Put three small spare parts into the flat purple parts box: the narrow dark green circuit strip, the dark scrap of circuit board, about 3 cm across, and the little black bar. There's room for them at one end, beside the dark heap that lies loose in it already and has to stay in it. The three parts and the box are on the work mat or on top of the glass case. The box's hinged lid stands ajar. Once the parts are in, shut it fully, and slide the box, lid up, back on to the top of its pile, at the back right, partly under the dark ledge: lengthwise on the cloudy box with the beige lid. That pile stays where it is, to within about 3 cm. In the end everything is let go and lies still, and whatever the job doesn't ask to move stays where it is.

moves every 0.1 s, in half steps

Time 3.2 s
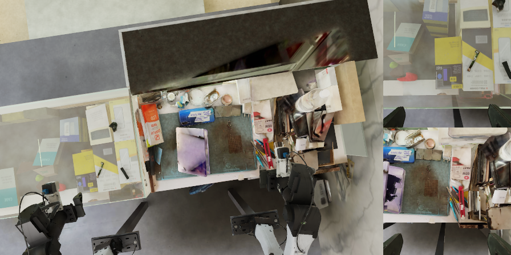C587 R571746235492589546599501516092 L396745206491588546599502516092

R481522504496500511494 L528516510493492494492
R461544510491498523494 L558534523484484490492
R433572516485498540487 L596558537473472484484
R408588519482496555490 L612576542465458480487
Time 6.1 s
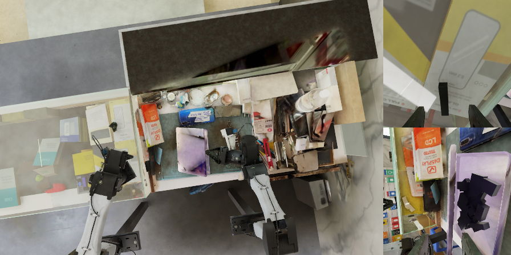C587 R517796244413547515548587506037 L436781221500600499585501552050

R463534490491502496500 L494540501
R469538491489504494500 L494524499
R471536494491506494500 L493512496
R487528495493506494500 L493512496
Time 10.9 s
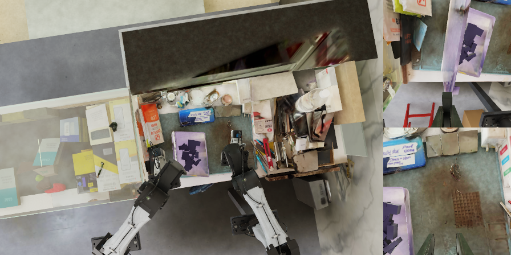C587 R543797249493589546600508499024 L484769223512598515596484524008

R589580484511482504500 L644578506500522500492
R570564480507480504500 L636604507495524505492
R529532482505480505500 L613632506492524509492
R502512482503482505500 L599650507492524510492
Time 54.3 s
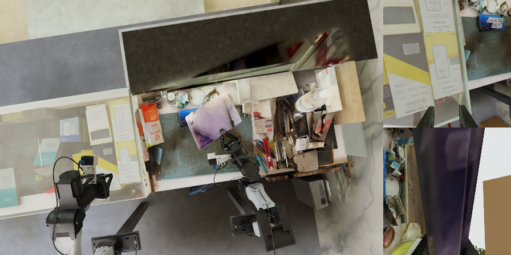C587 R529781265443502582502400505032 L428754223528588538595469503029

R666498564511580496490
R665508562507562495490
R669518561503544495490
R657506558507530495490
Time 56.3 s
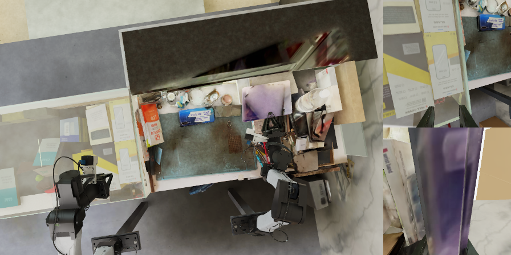C587 R579789284483498599502400498032 L428754223528588538595469504029

R500504500
R500504500
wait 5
R506504511
R511504523
R516504532
R517502534
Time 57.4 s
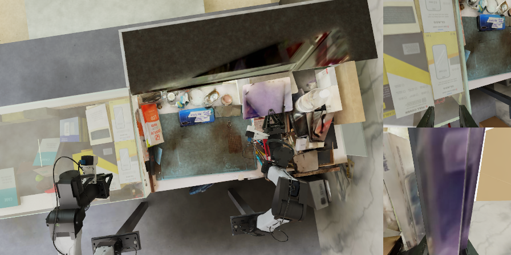C587 R580789288482498598501400498031 L428754223528588538595469504029

R517500534500504500490
R519500535
R521502535
R523502536
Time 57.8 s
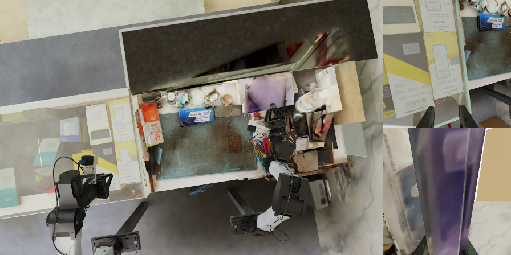C587 R581789294482498598501400498031 L428754223528588538595469504029

R523502534
R524502532
R520504521
R516504512
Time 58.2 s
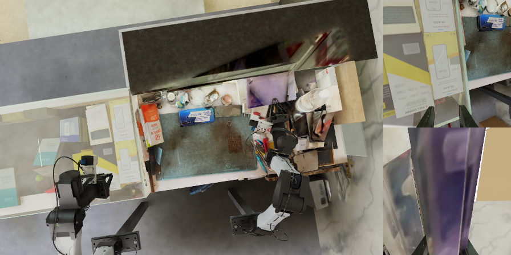C587 R583789298482498598501400498031 L428754223528588538595469504029

R511504504
R512502503
R512504503498504502530
R512502503498504502530
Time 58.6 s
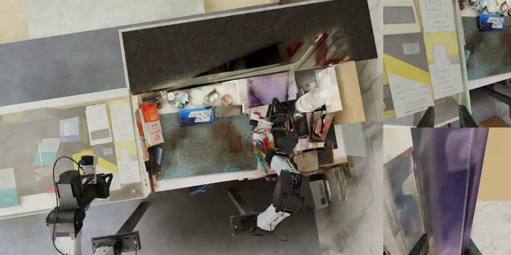C587 R584791299483499599501400500048 L428754223528588538595469504029

R510500500500504500523
R504486501
R500484502
R498484502
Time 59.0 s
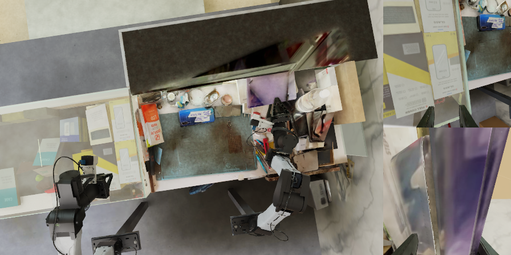C587 R585792299484501599501400501059 L428754223528588538595469504029

R499486484504500501505
R501486465502500500505
R502492445500500500508
R502486435500498500506
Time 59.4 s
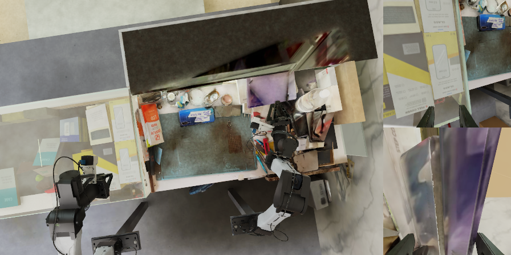C587 R586793294486500599501400501068 L428754223528588538595469504029

R490462430
R479448428
R469444434504494499500
R469450442504494501500
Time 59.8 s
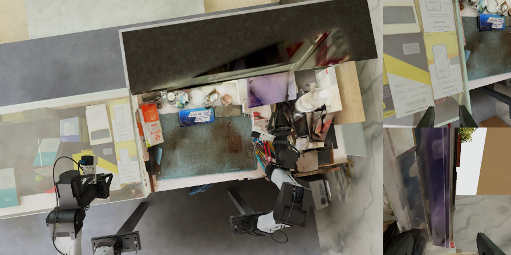C587 R585785285487498599501400498069 L428754223528588538595469504029

R475474462
R483490476
R485500484
R485500484496496501500
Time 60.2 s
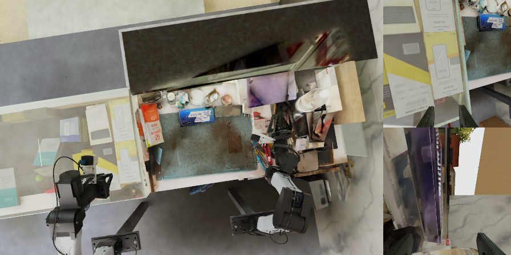C587 R585783282487498599501400498069 L428754223528588538595469504029

R485500484
R483496484
R486494489
R489498496
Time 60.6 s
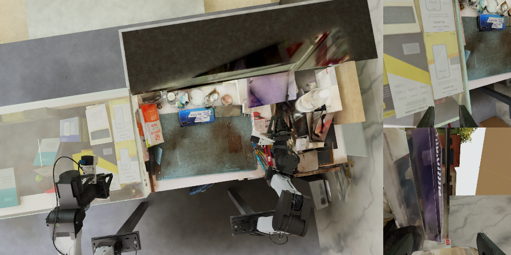C587 R584783281487499599501400499069 L428754223528588538595469504029

R492502498
R494502499
R496502499
hold
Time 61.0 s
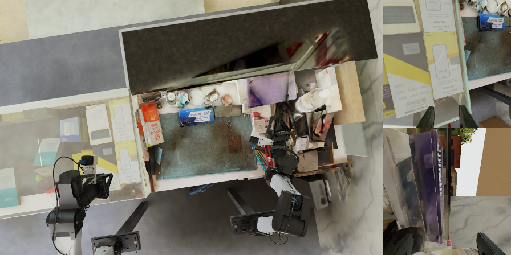C587 R583783281486499599501400499069 L428754223528588538595469504029

hold
hold
hold
hold
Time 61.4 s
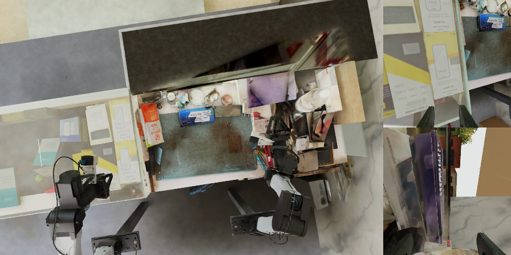C587 R583783281486499599501400499069 L428754223528588538595469504029

hold
hold
hold
hold
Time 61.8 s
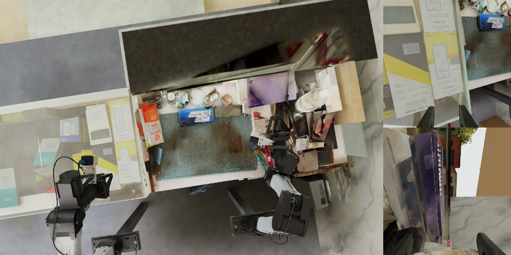C587 R583783281486499599501400499069 L428754223528588538595469504029

hold
hold
hold
hold
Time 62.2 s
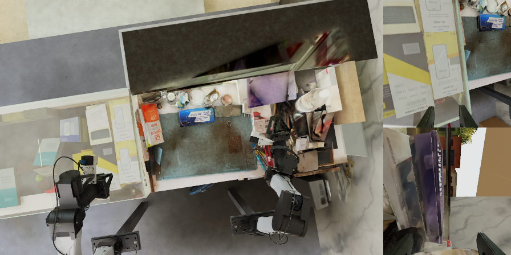C587 R583783281486499599501400499069 L428754223528588538595469504029

done
